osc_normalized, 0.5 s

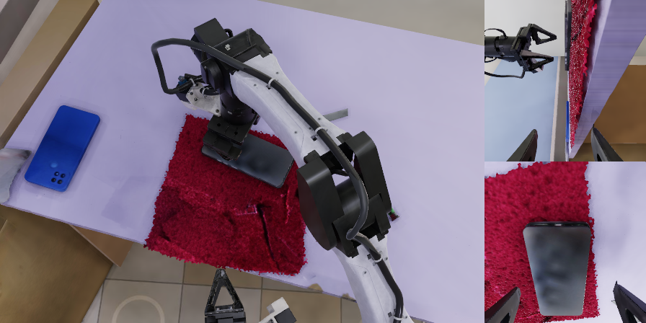R 394 0 57, -1 1 -100, 89 -47 -1, 91. L 144 32 14, 100 7 0, 0 0 -100, 51. Camera -6 2 946, 36 -1 -93, -2 -100 0

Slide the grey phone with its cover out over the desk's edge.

[-0.074, -0.044, -0.158, -0.017, 0.050, 0.000, -0.99, 0.000, 0.000, 0.000, 0.000, 0.000, 0.000, -0.09]
